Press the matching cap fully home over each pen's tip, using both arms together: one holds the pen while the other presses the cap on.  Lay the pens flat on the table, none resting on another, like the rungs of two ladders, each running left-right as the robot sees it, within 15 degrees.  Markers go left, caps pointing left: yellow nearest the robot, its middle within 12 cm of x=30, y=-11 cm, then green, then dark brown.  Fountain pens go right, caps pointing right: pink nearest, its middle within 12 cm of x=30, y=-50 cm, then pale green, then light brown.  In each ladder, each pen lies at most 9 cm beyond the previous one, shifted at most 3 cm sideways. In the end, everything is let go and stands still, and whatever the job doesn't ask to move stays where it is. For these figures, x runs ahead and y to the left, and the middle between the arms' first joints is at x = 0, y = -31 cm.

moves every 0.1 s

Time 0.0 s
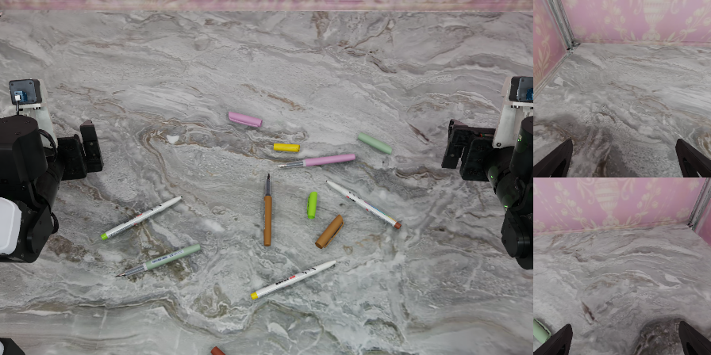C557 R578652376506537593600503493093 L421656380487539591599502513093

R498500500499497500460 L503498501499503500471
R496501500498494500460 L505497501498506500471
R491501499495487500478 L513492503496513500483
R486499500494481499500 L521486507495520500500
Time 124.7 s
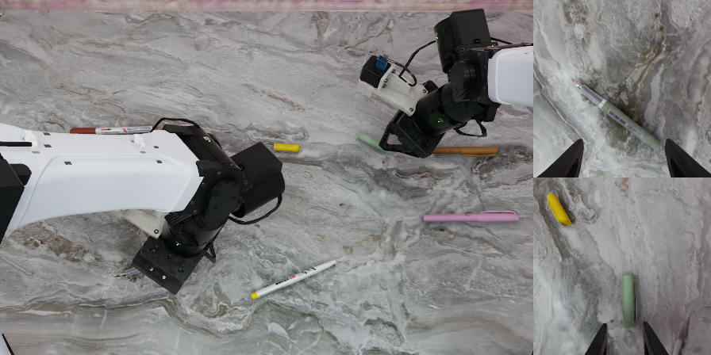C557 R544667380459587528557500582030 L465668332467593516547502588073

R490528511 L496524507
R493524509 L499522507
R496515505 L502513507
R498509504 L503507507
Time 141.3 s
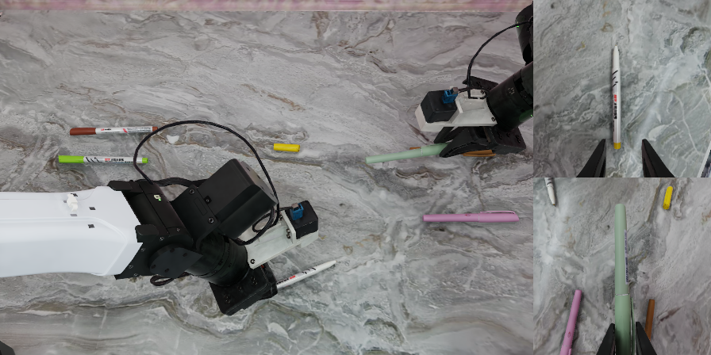C557 R561652365448585504484486598016 L499664320545589512539493408031

R535517499492507497490 L506500510510499500500
R533526497491506498490 L504498511508499500500
R535533497491507498490 L502499511506498500500
R526526498493504498490 L502499510505499500500
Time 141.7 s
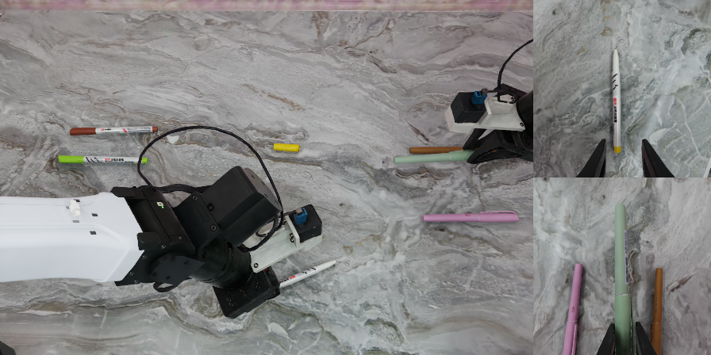C557 R573658366448586503494492600016 L500664321545588515539496408031

R526525499494505498490 L502499509505499500500
R527528501494507498490 L502499509505499500500
R523525502494506498490 L502500507504499500500
R520525502495506498490 L501500505503499501500
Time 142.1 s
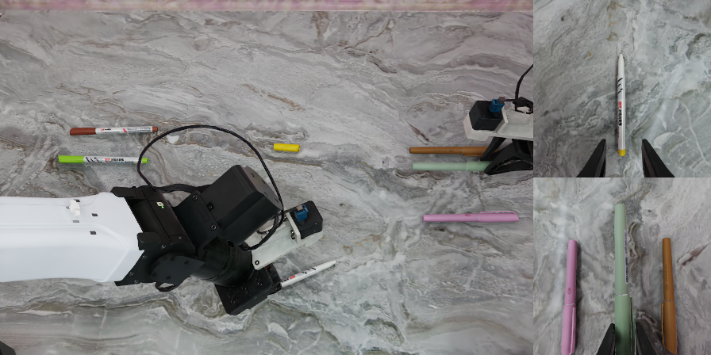C557 R580665365449586503501497600016 L500663322545587519540499409031

R515522502496505498490 L500501503
R509522501497503498490 L500502501
R505524499496502498490
R503522497496501499490
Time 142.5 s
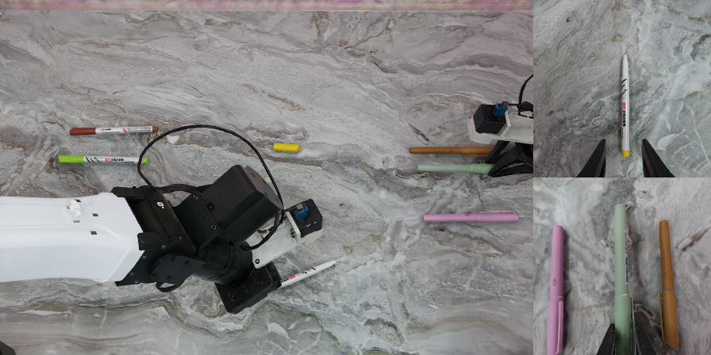C557 R583668367449586504503497600016 L500663323544587520541500409031

R502520495496501499490
R501517494496501499490
R501514493495501499490
R500513492495501499490
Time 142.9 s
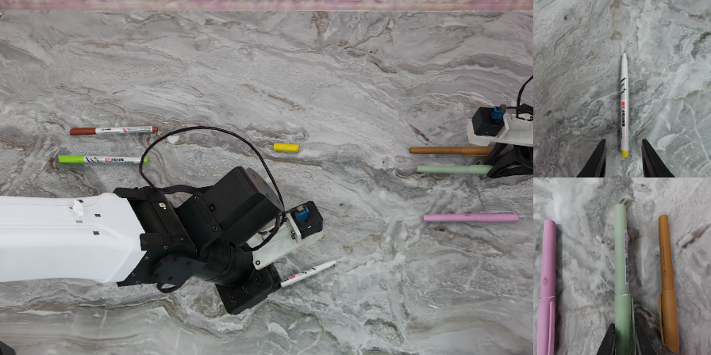C557 R583670368450586505503496600016 L500664323544588520541500409031

R500512492495501500490
R500512492495501500490
R500512492495501500490
R500510492495501500490
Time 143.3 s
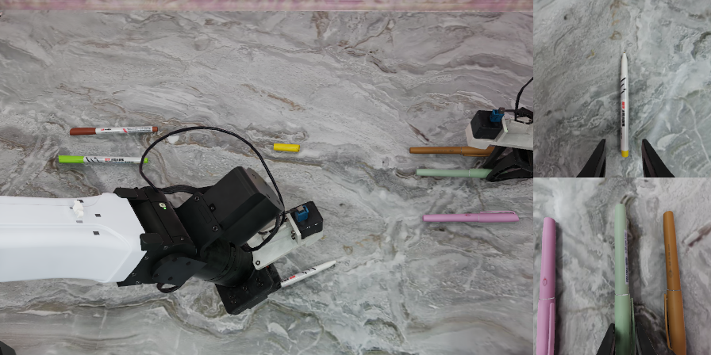C557 R583672367450586504504498600016 L500664323544588520541500409031

R500506495496501499490
R501502498498500499514
R500500499499500500514
R499495499500500500512
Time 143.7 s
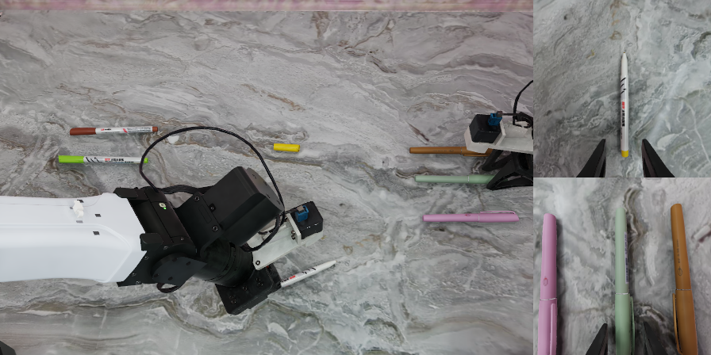C557 R583673366450587502504500600029 L500664323544588520541500409031

R499491499
R499479499
R499466499
R496453502
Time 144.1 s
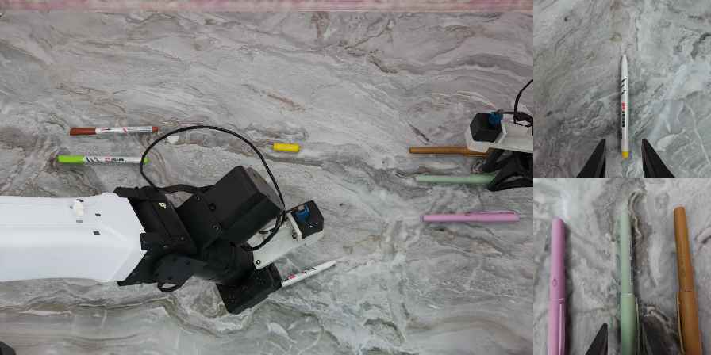C557 R583671365450586500505503600029 L500664323544587520541500409031

R493442505
R491445503
R477455502
R464466501
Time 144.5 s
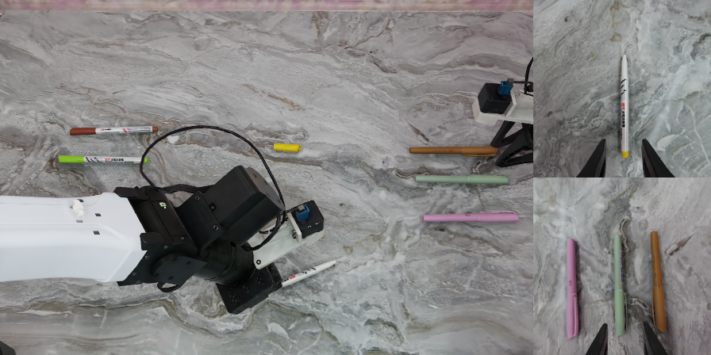C557 R580659367451587502505501600029 L500664323544587520541500409031

R467475502
R465480506
R464482509503502501500
R459483512504503501500
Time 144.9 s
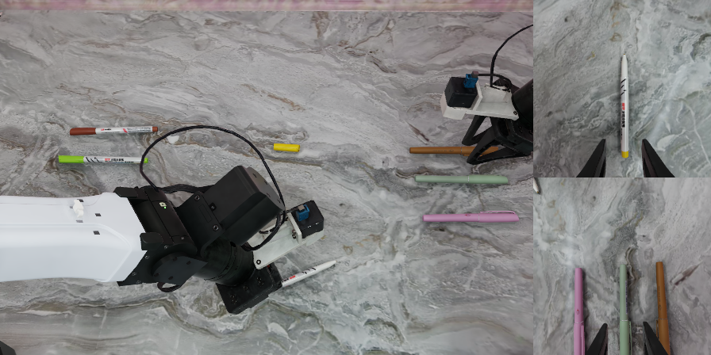C557 R569657367451587498504505600029 L500664323544587520541500409031

R453483514505502501507
R452485515505502502507
R454486515505503502500
R454486517506503502500
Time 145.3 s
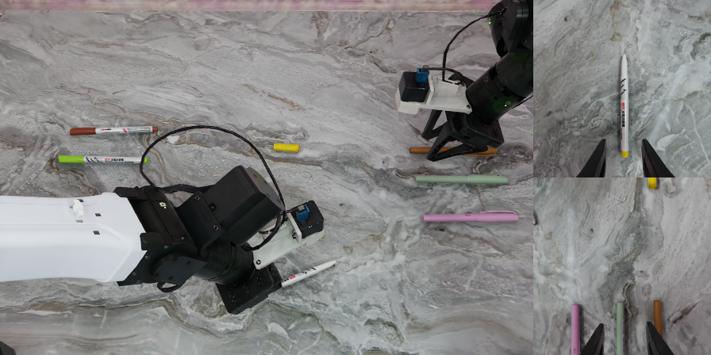C557 R555657369452588497504506600036 L500664323544588520541500409031

R453485518506503503500
R458485519506503503500
R458486520506503503500
R456489520506503503500
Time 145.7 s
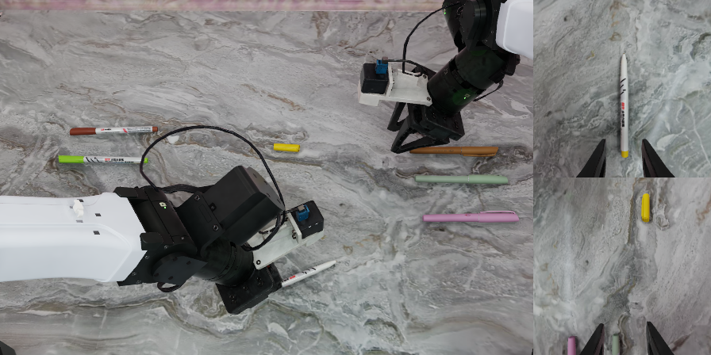C557 R543655372452588499505504600036 L500664323544588520541500409031

R466492517505503502500
R466495516504502502500
R467496517505503502500
R465501519505502502500
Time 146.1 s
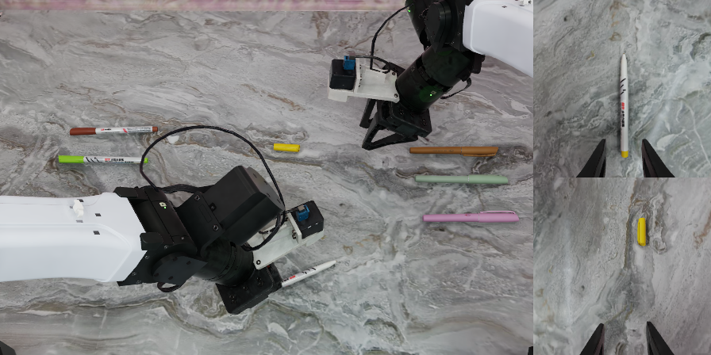C557 R533656374451587499506505600036 L500664323544588520541500409031

R463505518505502502500
R465507517505501502500
R469507518506502502500
R471505518507502502500
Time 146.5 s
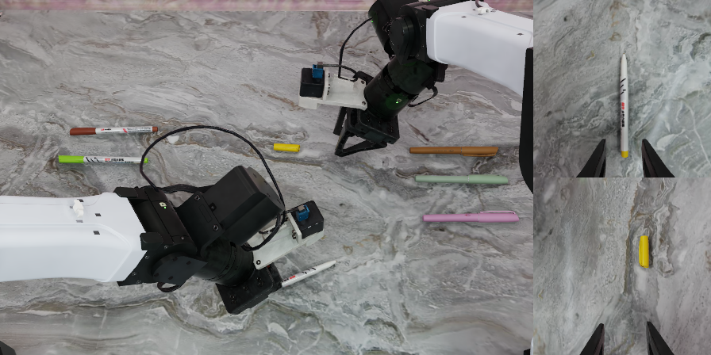C557 R524662374452588497507507599036 L500664323544588520541500409031

R473502519507502502500
R477498518507501503500
R479496518507501503500
R481495516507501503500
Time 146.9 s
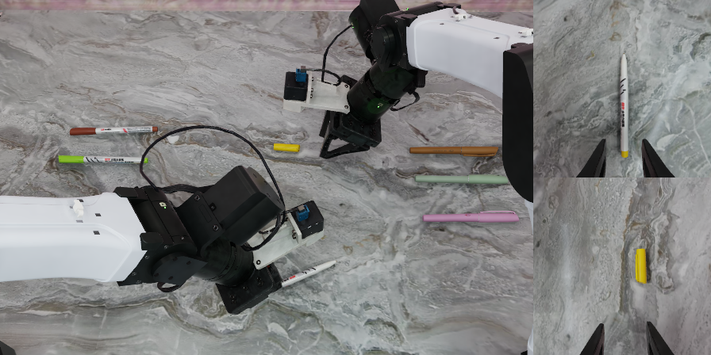C557 R520665376452588499509506599036 L500664323544588520541500409031

R480494516507500503500
R480494515507499503500
R483493514507499503500
R484492514507500503500
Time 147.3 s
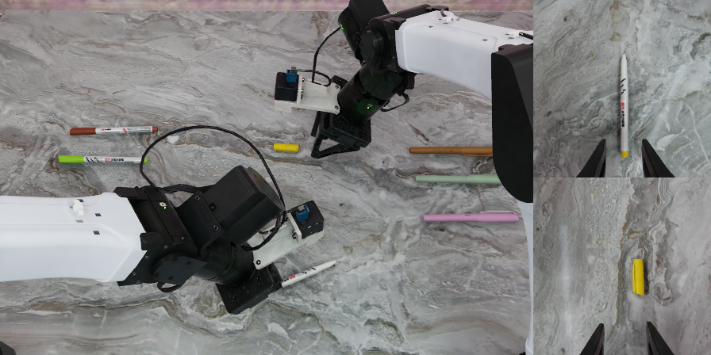C557 R517666377452588500509506599036 L500664323544588520541500409031

R484491513506500503500
R483491513506499503500
R484492513506499502500
R487491512506499502500
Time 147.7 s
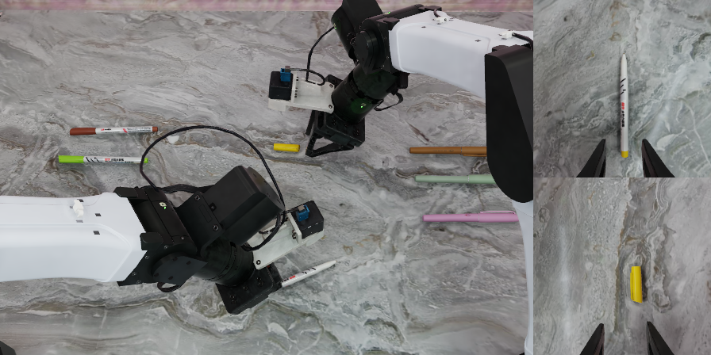C557 R515666378452588500510505599036 L500664323544588520541500409031

R490491511506499502500
R491491510506499503500
R491490510506499503500
R491490510506499503500
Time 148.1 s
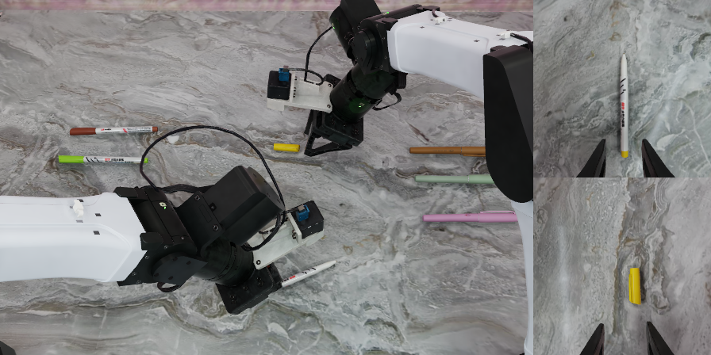C557 R514666378452588501510504599036 L500664323544588520541500409031

R491491509505499503500
R493492507504499502500
R496494505503500501500
R498497502
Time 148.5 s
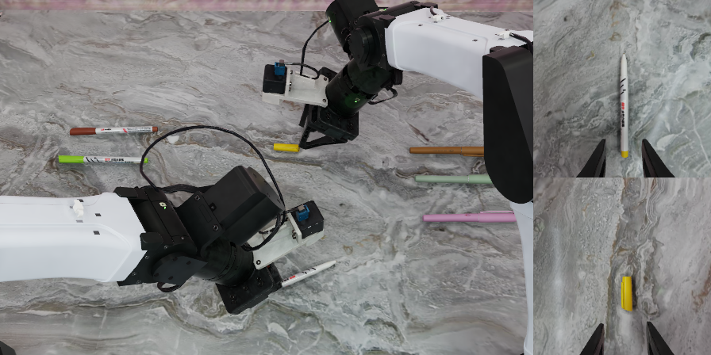C557 R512664380451587504509501600036 L500664323544588520541500409031

hold
hold
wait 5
R496506500500499500491 L503507502500501499492
R492512501500499501491 L507513503500501499492
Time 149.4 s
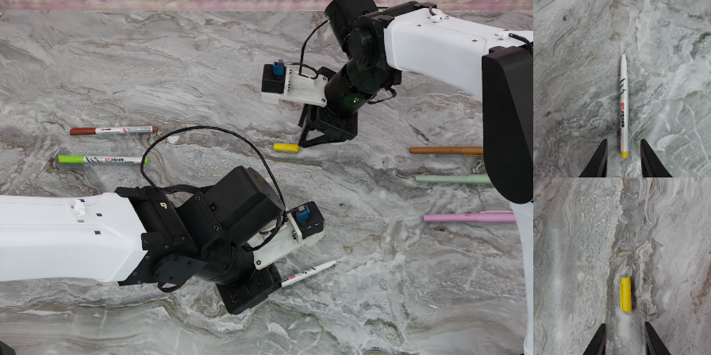C557 R512664381451587505509500600030 L501665323544588519540500409026

R488520501499499501495 L510521505500501499494
R486529502499499500500 L512524506
R489534501 L510521505
R493532501 L508518504502500497500
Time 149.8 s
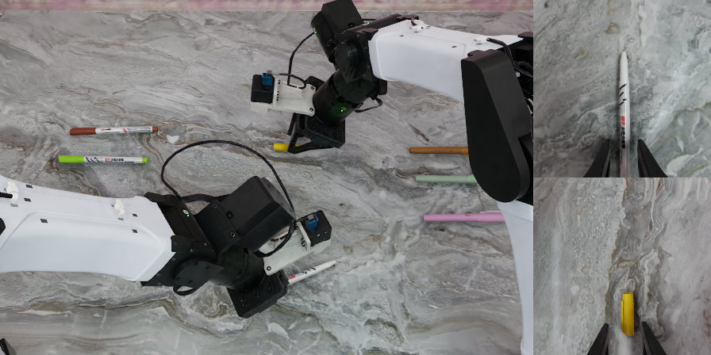C557 R508670381450587504508500600027 L503672324543588518540499408023

R497521502 L505510502502500497500
R500514502 L501507500
R502513499 L498506499
R503513497 L496506498
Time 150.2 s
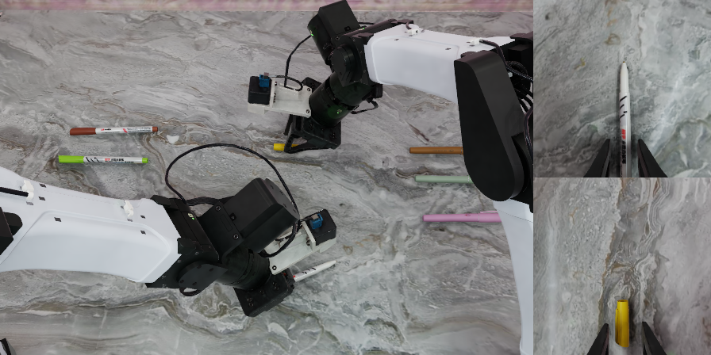C557 R507671382450586506508498600027 L505672325546587519540500408023

R503513497497500499500 L495507497
R503514496497500499500 L494507497
R503513496497500499500 L495506497
R503509497 L498503499
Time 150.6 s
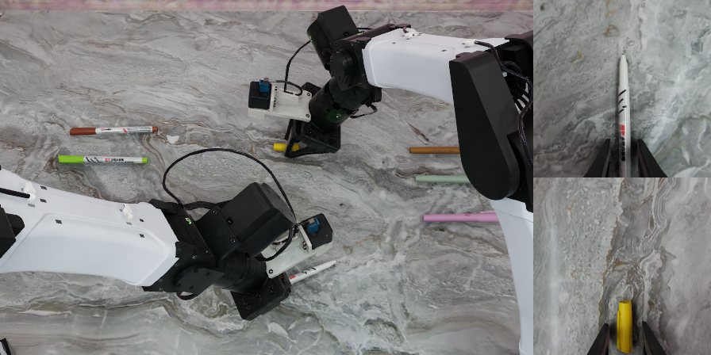C557 R507674381450587504508500600027 L504674324545587519540500408023

R502504499499500500473 L500501500500500500478
R501501499499500500473 L499501500500500500478
R501496499499500500489 L499496500500500501492
R500491499499499500489 L499492499499500501492
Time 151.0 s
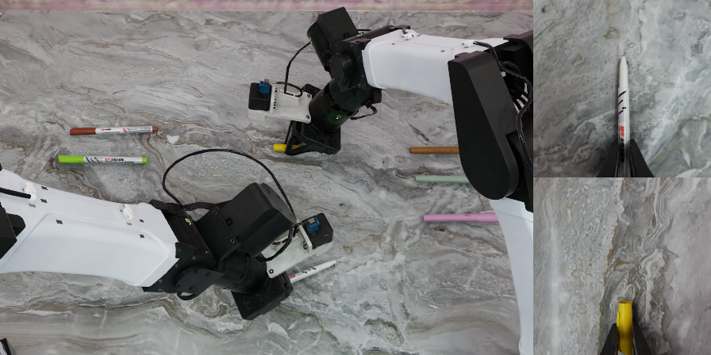C557 R507674381450587504508500600012 L504674325546587520540500408009

R500476499499499500489 L498477499499500501492
R500461499 L499462499
R500457500502497501490 L497452502498499499492
R500456500504495501490 L498448505496497496492
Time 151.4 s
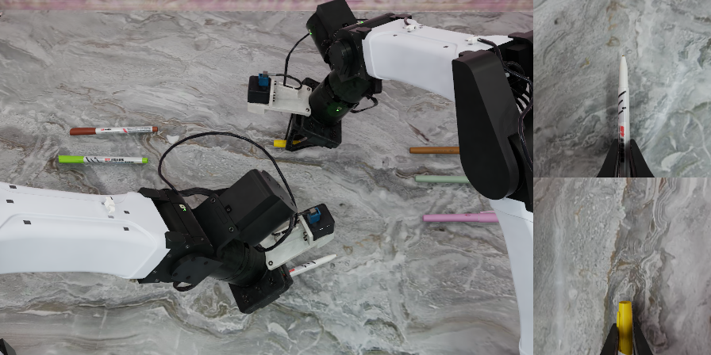C557 R507670381451587501507503600012 L504666324545587519540499408009

R502460495508488501490 L489455509490494495492
R502461495511483502490 L480462511484492494492
R503462493514479503490 L473475516481490491492
R504464491515477504490 L471485516480490489492
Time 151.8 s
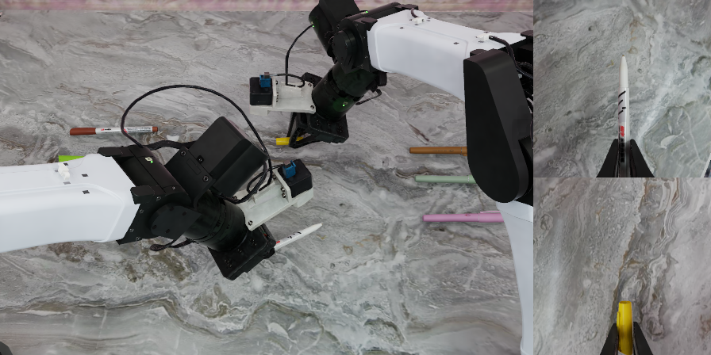C557 R508666379452587500493496600012 L498658331549587513549485414009

R506472488515476505490 L473494514479491487492
R507479485514475505490 L475499511479492486492
R507483486513475507490 L480503508480494485492
R505483488514474508490 L483507507479494485492
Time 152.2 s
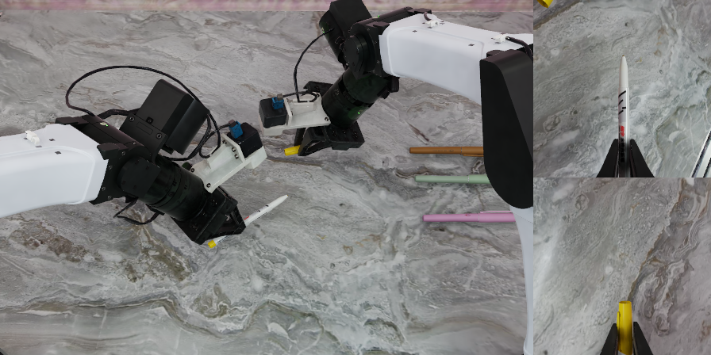C557 R511665374451587497472487595012 L489659339557582504557464426009

R501481488515474510490 L490504508480495484492
R499479488514476510490 L495499510482495483492
R496477491512481510490 L501493507488497485492
R493477492511482510490 L506487509492498487492
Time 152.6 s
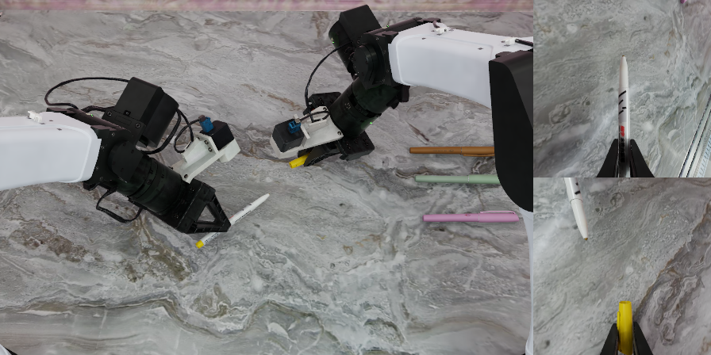C557 R513666370448585494455479587012 L484663341564576495559447439009

R493478491510483510490 L509484510495499489492
R493479489510483509490 L509485512496498490492
R492479490508486509490 L507487511497498492492
R490478491507489508490 L507488508498499494492
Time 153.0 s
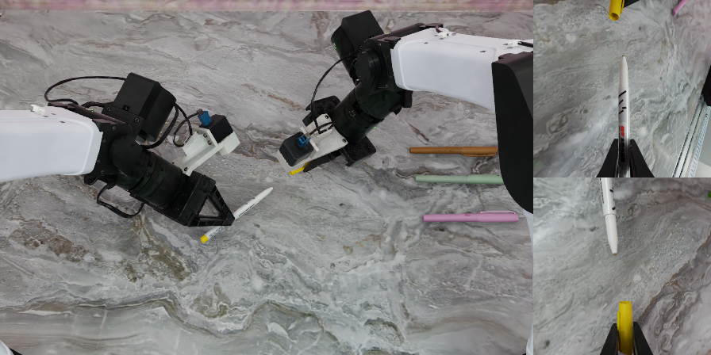C557 R512666367445583492444471578012 L486662343569572493556441442009

R490478492506491508490 L507488508499499495492
R490478492505493506490 L506488507499500496492
R489479492504495506490 L505488506499500496492
R490479494503496505490 L505489505499500496492
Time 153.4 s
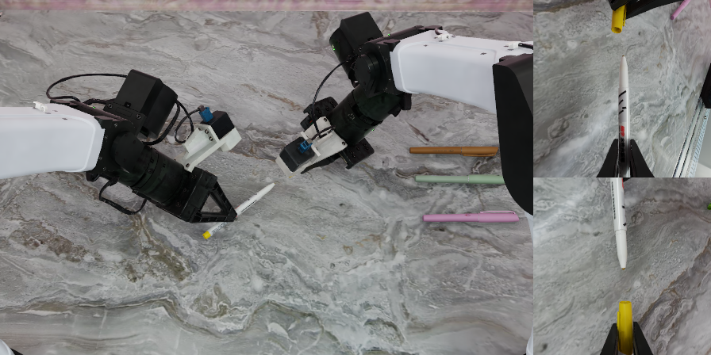C557 R511665366444582492442468574012 L487662344570571494556441442009

R492480495503497505490 L504489503499500496492
R494480497502498505490 L503490503499500496492
R494480497502498505490 L503491502499500497492
R495480496502498505490 L501494501
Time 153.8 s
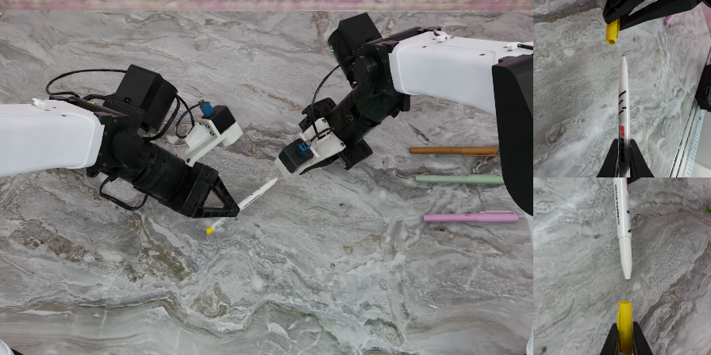C557 R510665366443582492441467574012 L488659345572569494554439442009

R495480496502498504490 L500497499
R495483497502498504490
R496489498501498503490
R498497498
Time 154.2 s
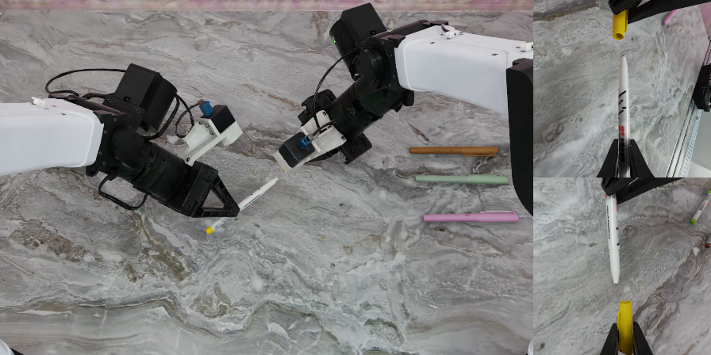C557 R509660366440580493442462572012 L488659345572569493554438443009

hold
hold
hold
hold
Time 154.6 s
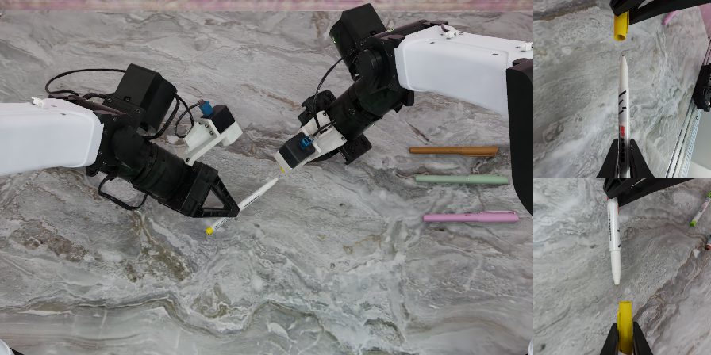C557 R509660365440580493441462572012 L488659345572569493554438443009

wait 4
R500501500
R500502498499499500490
R500502497
R499502495498498501490
R499503494498497502490
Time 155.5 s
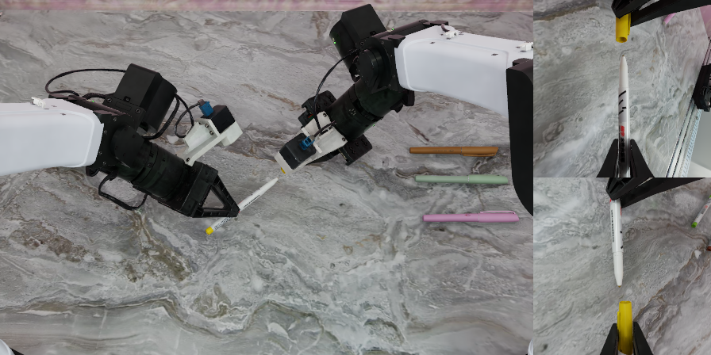C557 R509660364440579492441463571012 L488659345572569493554438443009

R499503494498498502490
R499503495498498501490
R500504496
R500504496
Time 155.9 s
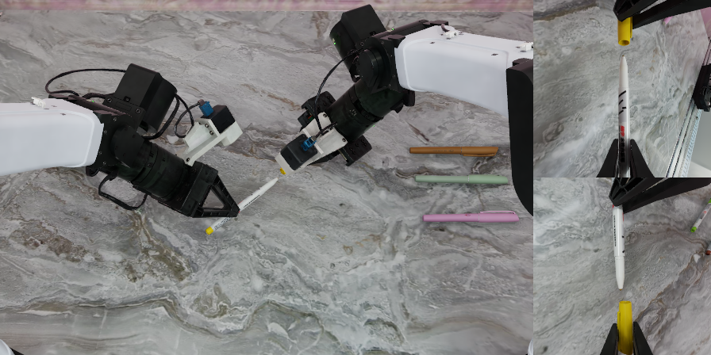C557 R509659364439579490440462571012 L488659345572569493554438443009

R500505497
R500504497
R500504497
R501505498
R501505498
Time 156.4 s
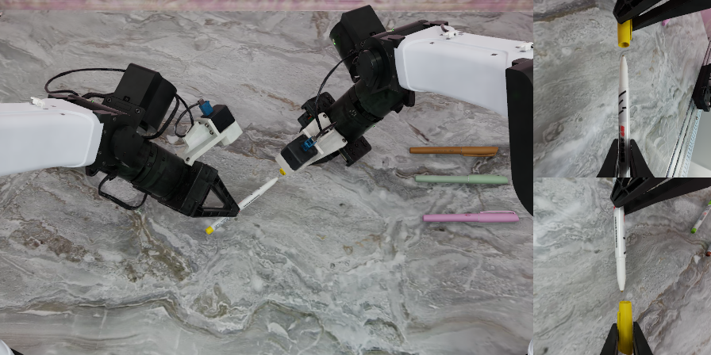C557 R508660364439578490440462570012 L488659345572569493554438443009

R501504498
R501502499
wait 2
R499501497
R497501496500499500490
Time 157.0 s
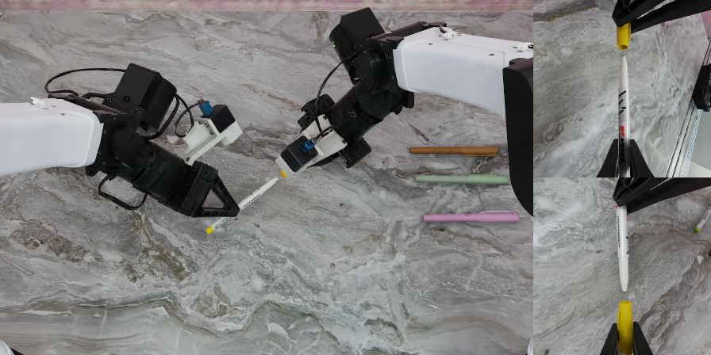C557 R509661363439579489440463571012 L488659345572569493554438443009

R494501494500498500490
R492499494
R490499493500497500490
R490499491500496500490
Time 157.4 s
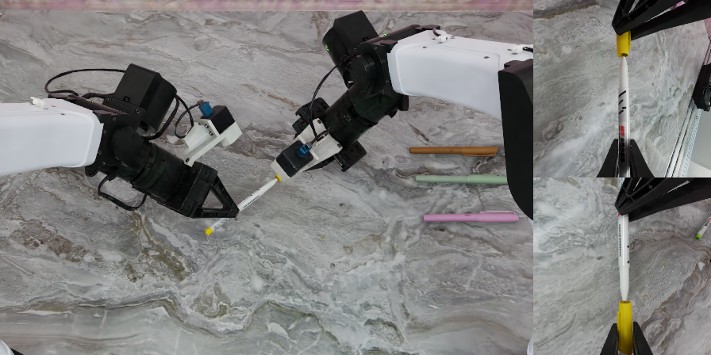C557 R506661361439578487438463569012 L488659344572569492554438443009

R489499489500497500490 L501499503
R489499488499498501490 L501499503502500499492
R486499484498498501490 L503497506503500498492
R484498481497498502490 L504495508505501498492
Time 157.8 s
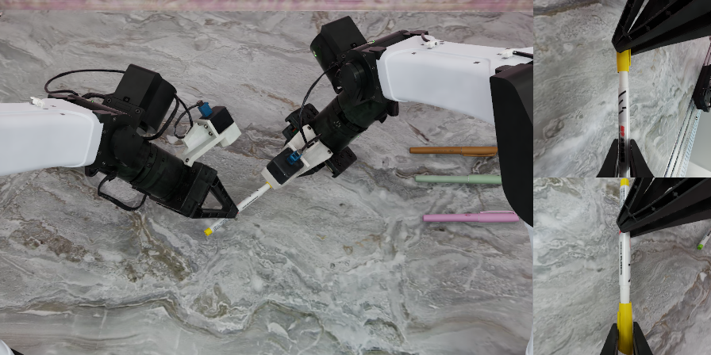C557 R503661359439578486437463568012 L487659344571570492555438445009

R484495478496497503490 L507491514509502496492
R483492474494495504490 L510486519512502494492
R485490472493494505490 L514481524516503492492
R485488469491493507490 L517477530520504490492
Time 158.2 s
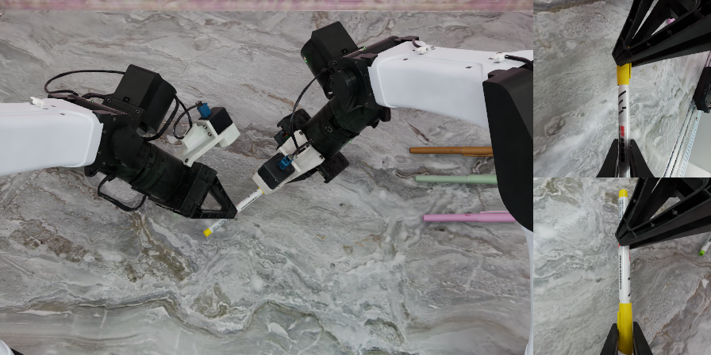C557 R501661357439578485437464569012 L487660344571570493556438446009

R481486463489492508490 L519472535523504488492
R478484457487491510490 L522467540526504487492
R475482452485490511490 L524462545529504485492
R473480446483488513490 L527457549532504484492
R473480446483488512490 L527457549532504484492
R474480447483489512490 L527457548532504484492
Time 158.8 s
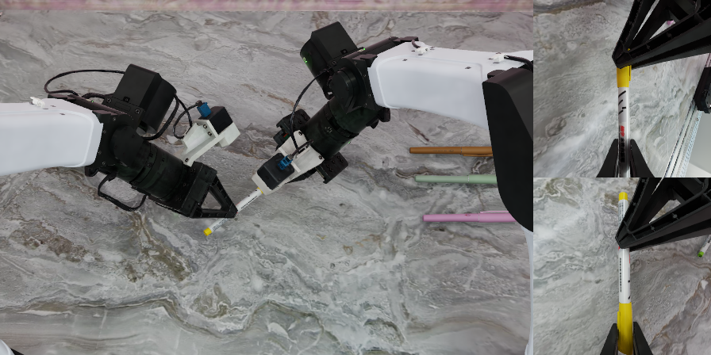C557 R500661357438577485437463568012 L487660344571570493556438446009

R478482453485490510490 L524462543528504486492
R481485459488491509490 L521467538525504487492
R484487465490493507490 L519472533522504489492
R487489471492494506490 L516477528519504490492
R491490477494495504490 L514482523515503492492
R494492482495496503490 L511486518513503493492
R494492482495496503490 L511486518512503493492
R496493486497497502490 L509489514510503494492
R498494489498498501490 L507491510508503495492
R500495492499499500490 L506493508507503496492
R501495493 L506494507506503496492
R502495495500499499490 L505495506505503496492
R504496498 L504496504505503497492
R506496500501500499490 L504497502504503497492
R507497502 L503498501503503498492
R507497502 L503498501503503498492
R506497500 L503497501503503498492
R505496500 L503497501503503498492
R505497500 L503498501503503498492
R505497500 L503498501503503498492
R506497500 L503497501503503498492
R505497500 L503498501503503498492
R505497500 L503498501503503498492
R505497500 L503498501503503498492
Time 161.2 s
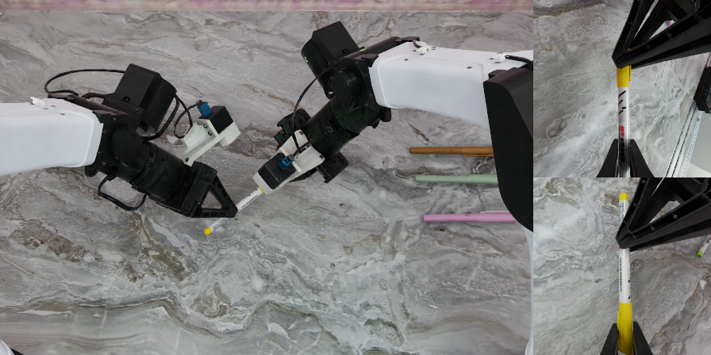C557 R500661357438577485437462568012 L487660345571570493556438445009

R505498499 L502498501502502498492
R504499499 L502498500
R502500499
hold
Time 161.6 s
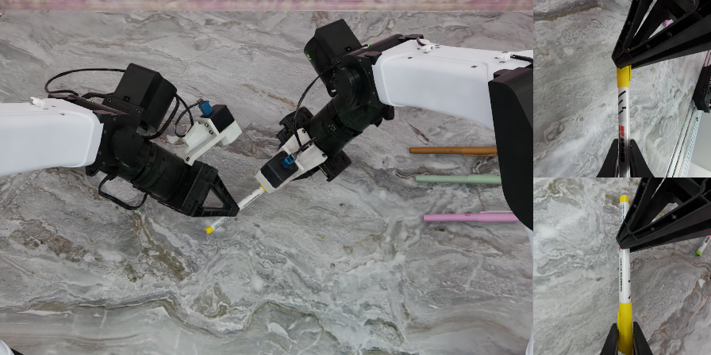C557 R501660357438577485437462568012 L488659345572569493554438444009

hold
hold
hold
hold
R501501500500500499522
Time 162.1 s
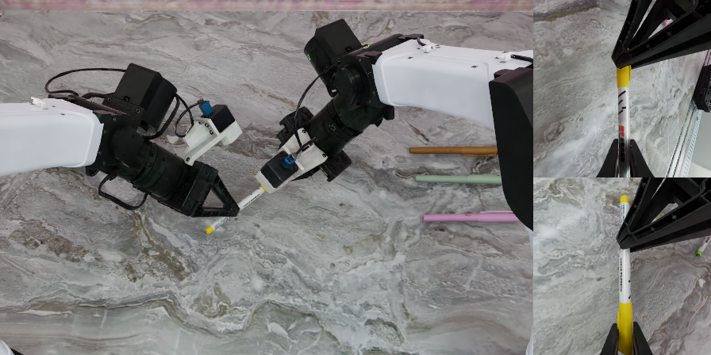C557 R501660357438577485437463568014 L488659345572569493554438443009

R501500500500500500522 L499500500
R502497501500501500518 L498500499
R500492507501503502500 L496501496496497501492
R505478510500504503500 L492501494496494502492
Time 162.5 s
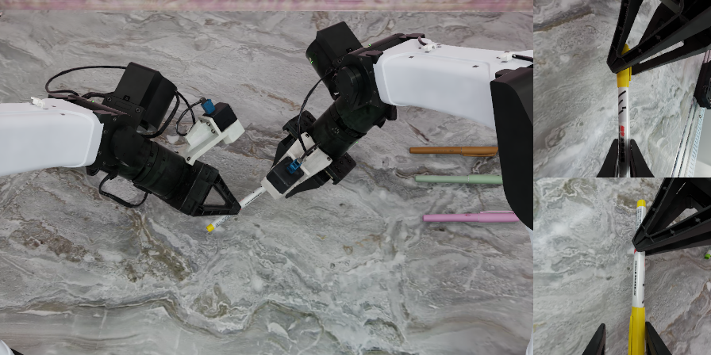C557 R503661355441578482433464565033 L488658345573568494551440438009

R511465511500504502500 L487500492496491503492
R511464512500505502500 L486502492496490504492
R508462510500505503500 L481504494495482506492
R503463507500504503500 L478507498495474508492
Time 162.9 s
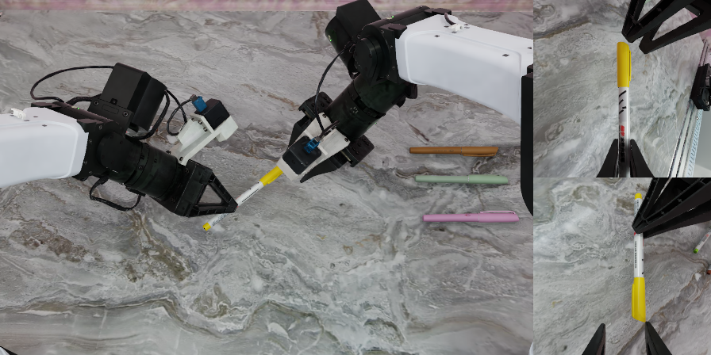C557 R508652357441579482434466567033 L487655344575567500552441438009

R498464506500503503500 L474506501495468510492
R494463508502503504500 L474502508496465510492
R492468508502504504500 L475502512496464510492
R492472508502504504500 L473504512495463510492
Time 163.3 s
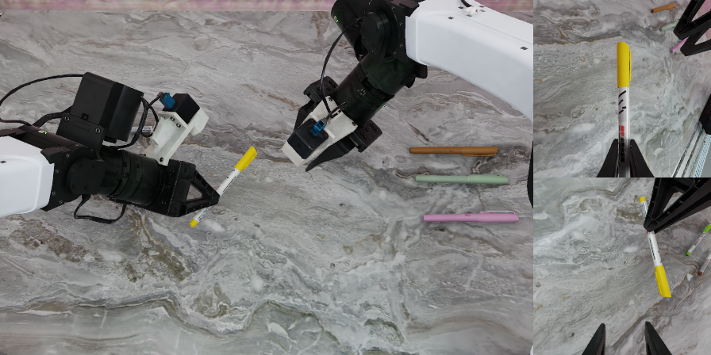C557 R509645356442579481433467566033 L481651346568570521569446452009

R492479509502504504500 L472508510495463510492
R491484510502504504500 L471509510495463510492
R491488510503504504500 L470512510495462510492
R491489511503505505500 L469513510495461510492
